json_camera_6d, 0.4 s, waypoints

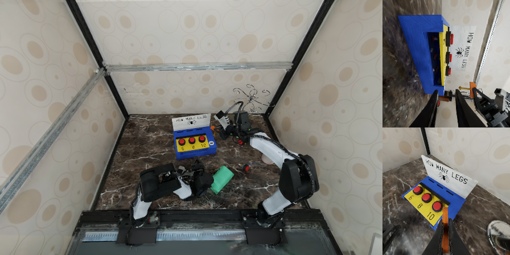R 143 9 862, -61 -6 79, 67 -57 47, 9. L 31 187 864, -7 -68 73, -4 -73 -68, 30. Camera 883, -1 -65 -76
{"right": {"position": [0.143, 0.009, 0.862], "rotation": [-0.423, -0.818, -0.391, 0.673, -0.572, 0.469], "gripper": 0.009}, "left": {"position": [0.031, 0.187, 0.864], "rotation": [-0.997, 0.074, -0.027, -0.036, -0.732, -0.681], "gripper": 0.030}}

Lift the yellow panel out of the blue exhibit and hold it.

{"right": {"position": [0.134, 0.030, 0.881], "rotation": [-0.492, -0.685, -0.538, 0.356, -0.722, 0.594], "gripper": 0.000}, "left": {"position": [0.031, 0.187, 0.864], "rotation": [-0.997, 0.075, -0.025, -0.038, -0.731, -0.681], "gripper": 0.030}}
